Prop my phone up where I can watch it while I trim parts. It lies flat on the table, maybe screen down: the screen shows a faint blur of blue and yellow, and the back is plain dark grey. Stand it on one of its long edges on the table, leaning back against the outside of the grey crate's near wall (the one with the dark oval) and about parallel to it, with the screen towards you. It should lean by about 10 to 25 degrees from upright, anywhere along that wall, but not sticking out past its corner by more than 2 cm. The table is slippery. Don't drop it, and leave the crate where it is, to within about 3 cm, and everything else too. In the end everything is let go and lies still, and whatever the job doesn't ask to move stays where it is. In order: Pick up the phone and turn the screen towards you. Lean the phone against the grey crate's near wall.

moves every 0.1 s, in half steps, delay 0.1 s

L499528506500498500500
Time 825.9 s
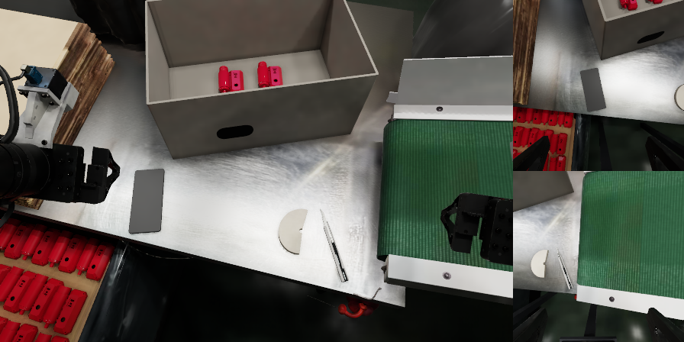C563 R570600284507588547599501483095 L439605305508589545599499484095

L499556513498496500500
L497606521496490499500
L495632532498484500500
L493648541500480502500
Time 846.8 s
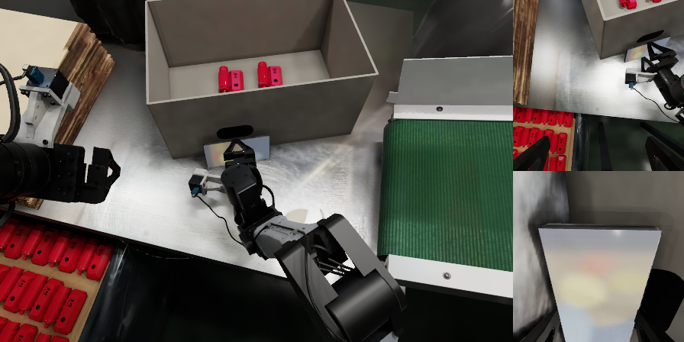C563 R485668346485532593495405532071 L439605305509589545599499484094

R505518495495500497490
R505518495495500497490
R505518495495500497490
R505518495495500497490
R505516495495500495490
R505516495495500495490
R500500500500500500490
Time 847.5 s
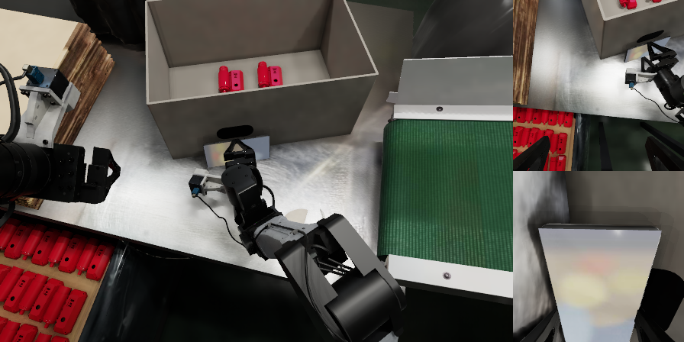C563 R485668346484532593496405532071 L439605305509589545599499484094

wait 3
R500496502498500499514
R499490502495500495505
R499490502493500496500
R500496502490500494500
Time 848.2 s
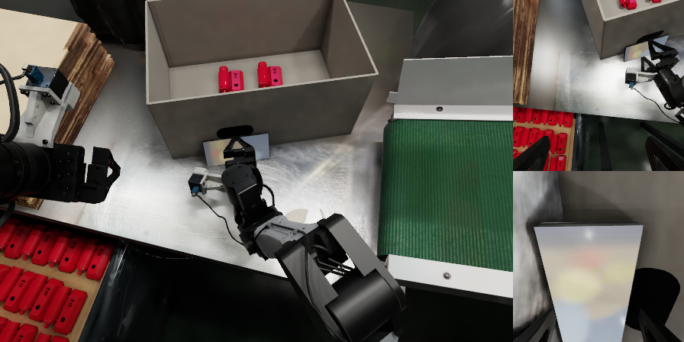C563 R485667346484531594496405531079 L439605305509589545599499484094

R500492502493500496500
R500492500495500497500
R500492500
R500492500
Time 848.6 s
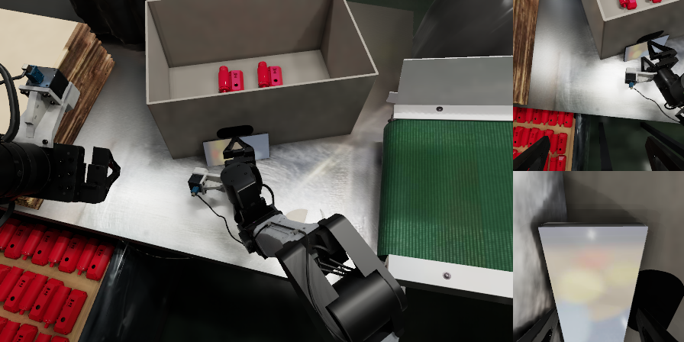C563 R485667346485533593495405532075 L439605305509589545599499484094

R500492500
R500492500
R500492500
R500492500
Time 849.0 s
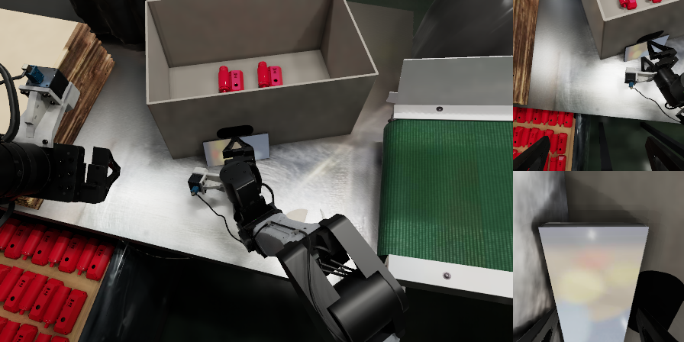C563 R485667346485534593494406534075 L439605305509589545599499484094

R500492502
R499492502
R499492502
R499492502
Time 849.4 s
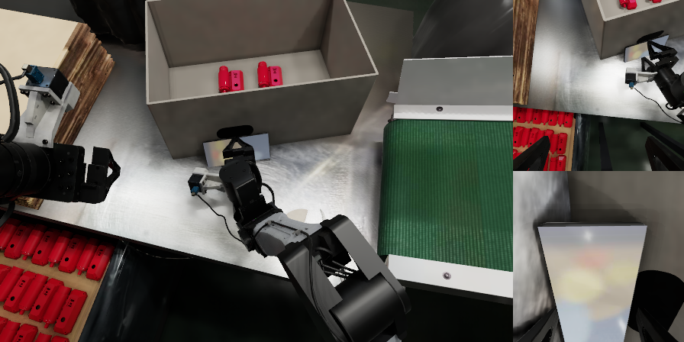C563 R485667346485536592493407535075 L439605305509589545599499484094

R499492502
R499492502
R499492502
R499492502
R499494502
R499492502
R499492502
R499494502
R499494502
R499494502
R499494502
R499494502
R499494502
R500498500502500501489
R499502496502500501489
R499504496502500501483
R499504496505500503489
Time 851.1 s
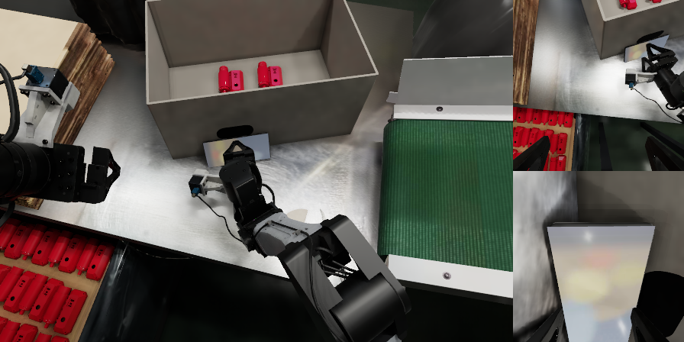C563 R486669345485538592492407537065 L439605305509589545599499484094

R497506497507500504484
R497506497507500504489
R495506497510500506483
R494506499510500506489
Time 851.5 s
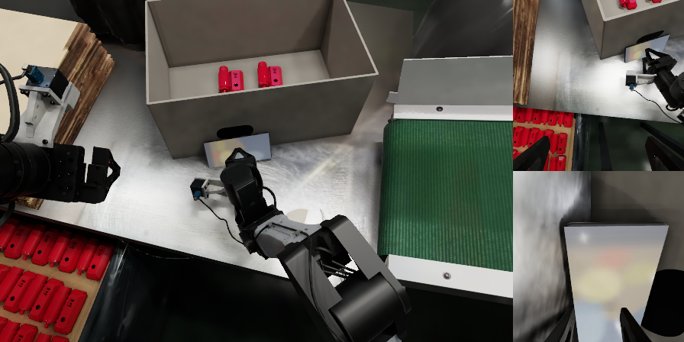C563 R486671344486540591491408539042 L439605305509589545599499484094

R492502502510500506494
R490496502510500506500
R492494502510500506500
R492494502510500506500
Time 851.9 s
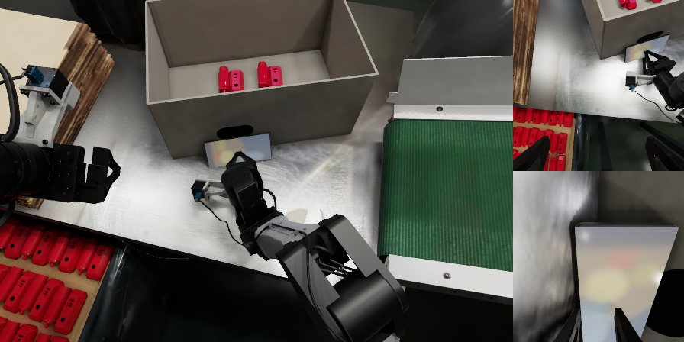C563 R487672343486540591491408539034 L439605305509589545599499484094

R492494502510500506500
R492494502510500506500
R493494504510500506500
R497494505507502504500
R499494502505502503500
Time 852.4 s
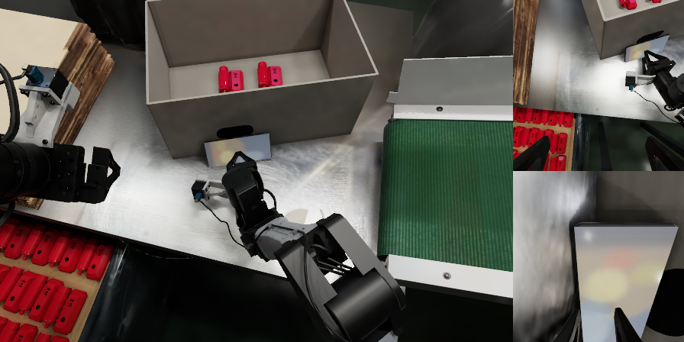C563 R486672344485538591492407537034 L439605305509589545599499484094

R499494502
R498494500
R498494500
R498496500
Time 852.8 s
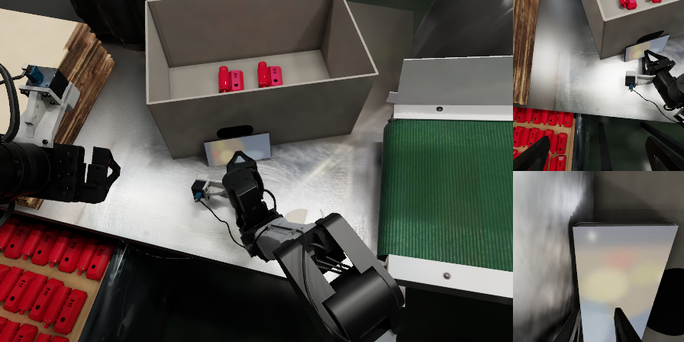C563 R486672344485536592493407535034 L439605305509589545599499484094

R498496500
R498496500
R498496500
R499496502
R499496502
R499496502
hold
hold
R499496502
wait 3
R499496504502500501500
R497498507
R496496511506500501500
R497494515507500503500
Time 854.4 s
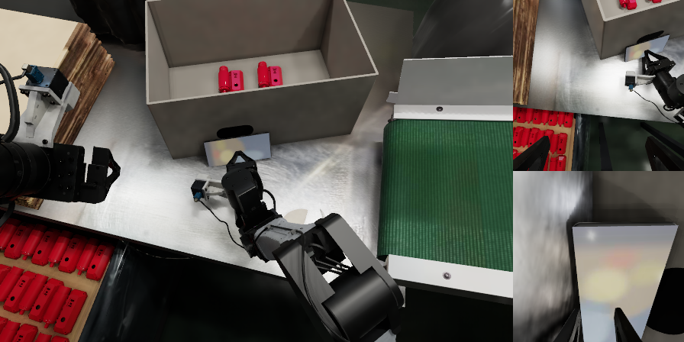C563 R486672344486536592494407535034 L439605305509589545599499484094

R498494517509500502505
R498492517508500500505
R497492515506498501500
R498496511
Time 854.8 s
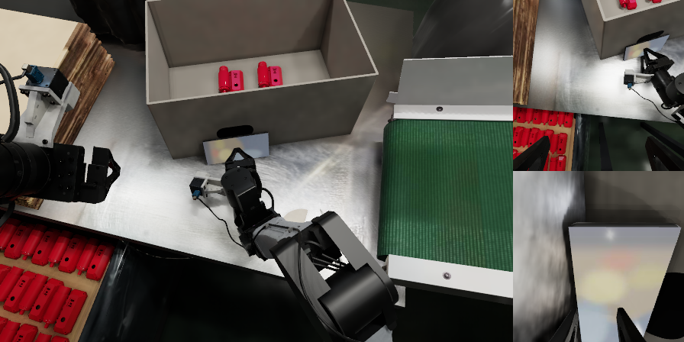C563 R485672346485533593495406533038 L439605305509589545599499484094

R498496509
R498496509
R498496509
R498496509
R502508501
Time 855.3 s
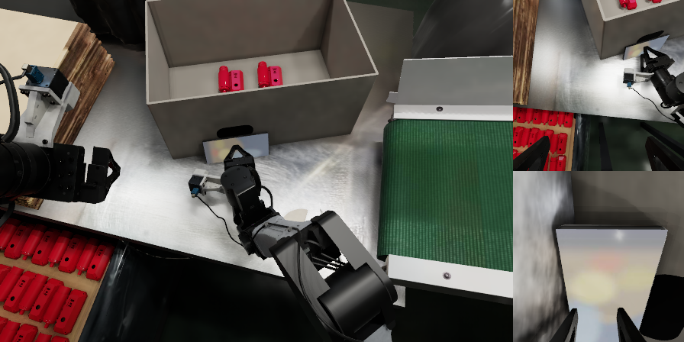C563 R484669347485529594497404529038 L439605305509589545599499484094

R509528494494500491500
R509532494492500492500
R509530494492500494500
R508530492492500494500
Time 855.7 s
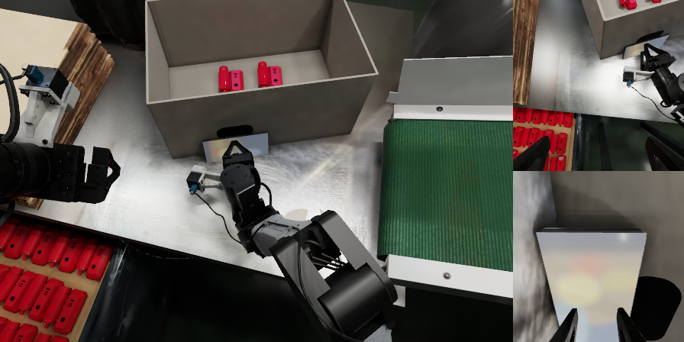C563 R484667348484527595497404527038 L439605305509589545599499484094

R510522483492500494500
R512512474491500496500
R512510471491500496500
R507496470
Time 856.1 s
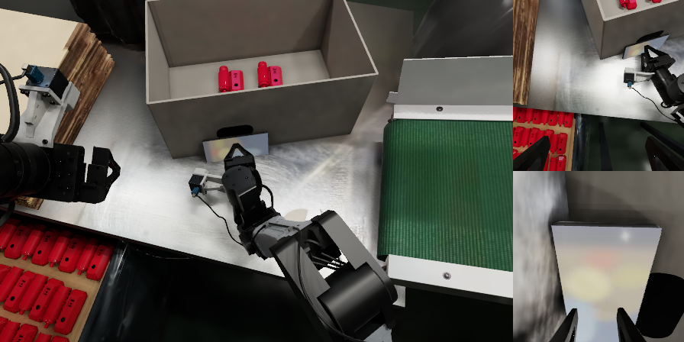C563 R485670346485530594495405529038 L439605305509589545599499484094

R499480480
R498476484
R497476488
R497476488
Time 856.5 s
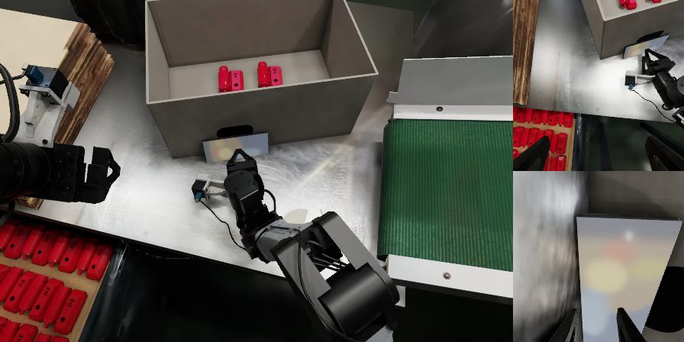C563 R486672345485532594493405531038 L439605305509589545599499484094

R495476489
R495476489
R496476493
R495478497
R495488497
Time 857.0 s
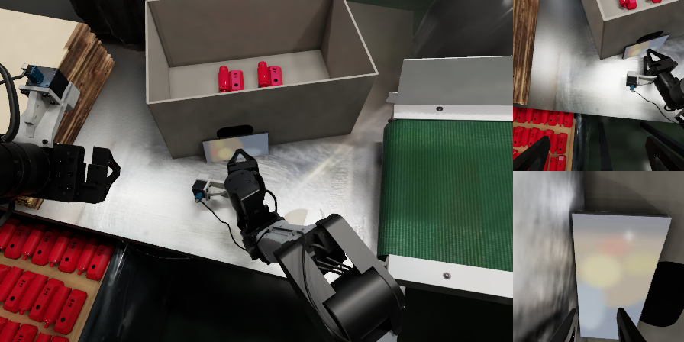C563 R487669344485532594493405531038 L439605305509589545599499484094

R495498497
R497504497
R498504499
hold
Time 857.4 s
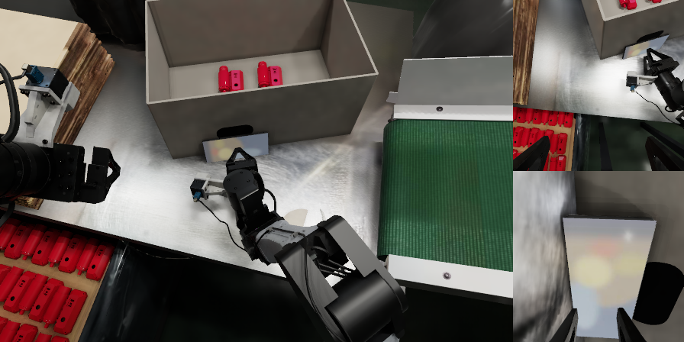C563 R486668344485531594494405531038 L439605305509589545599499484094

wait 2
R502494489
R505486478
R510464455502502500523
R510438440504502501523
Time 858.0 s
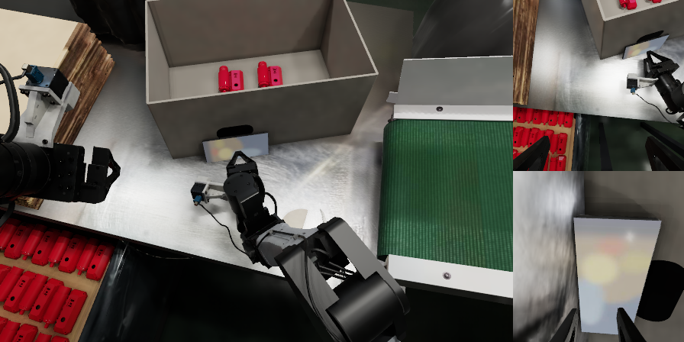C563 R487669341484533593493406532044 L439605305509589545599499484094

R512422431505502503540
R512420431505502503534
R513442450502504501520
R514466466
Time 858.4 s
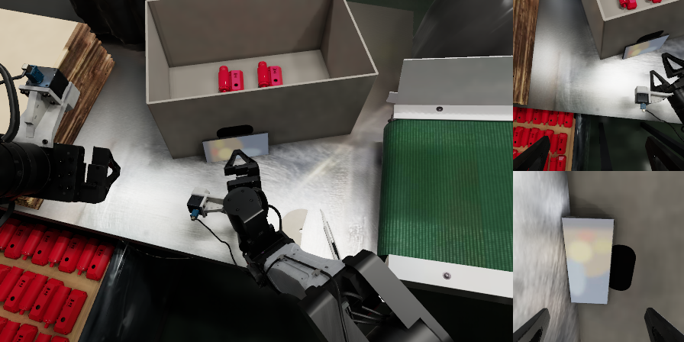C563 R487656329483530594495405530092 L439605305509589545599499484094

R513492485497506497500
R513508493497506495500
R510510498497504497500
R506506499
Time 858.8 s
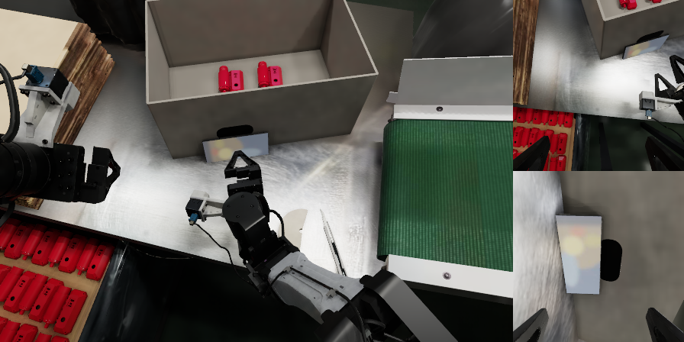C563 R488653326484530594495405529094 L439605305509589545599499484094

R504506499
R504504499
R504502499
hold
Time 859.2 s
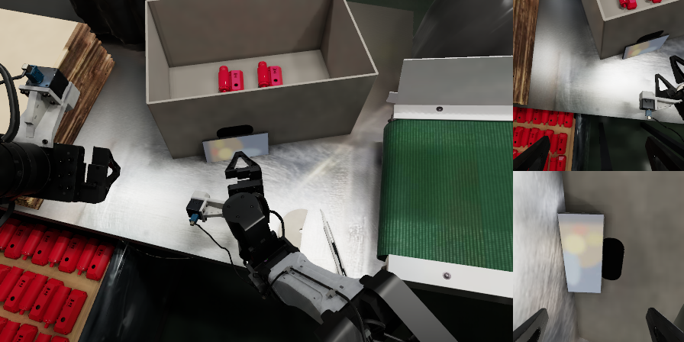C563 R489654326485531594495405530094 L439605305509589545599499484094

hold
hold
hold
hold
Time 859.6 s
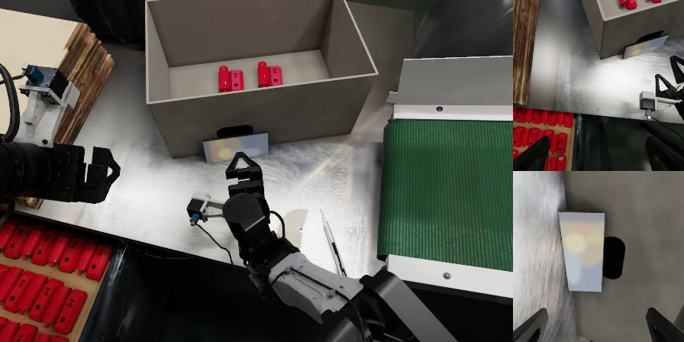C563 R489654326485531594495405530094 L439605305509589545599499484094

hold
hold
hold
hold
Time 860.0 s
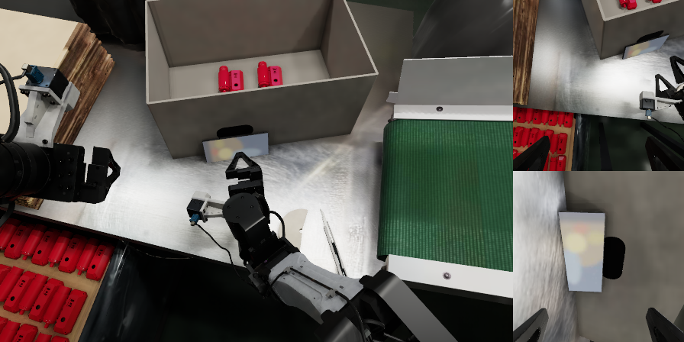C563 R489654326485531594495405530094 L439605305509589545599499484094

hold
hold
hold
hold
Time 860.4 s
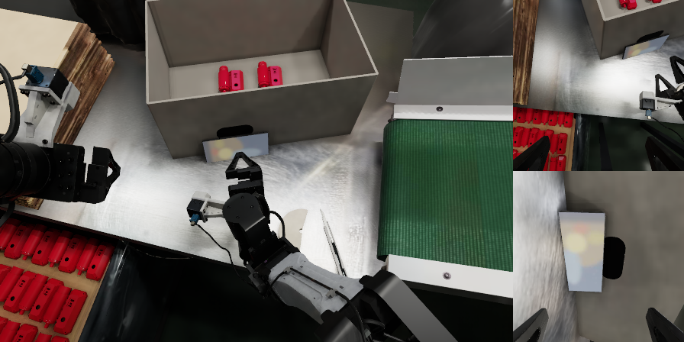C563 R489654326485531594495405530094 L439605305509589545599499484094

done
